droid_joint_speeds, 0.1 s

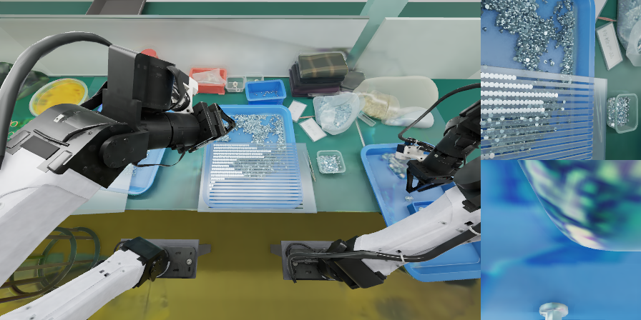R joints -46 123 93 -76 19 -48, 201 -515 40, -40 -4 -91, 10 -100 0, 27. L joints -24 66 61 -41 18 -43, 278 52 225, 48 -55 -68, 3 -77 64, 62. Camera 52 2 559, 41 1 -91, 1 -100 0

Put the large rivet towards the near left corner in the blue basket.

[-0.02, -0.01, -0.11, 0.12, 0.00, -0.02, 0.69, 0.00, 0.00, 0.00, 0.00, 0.00, 0.00, 0.33]
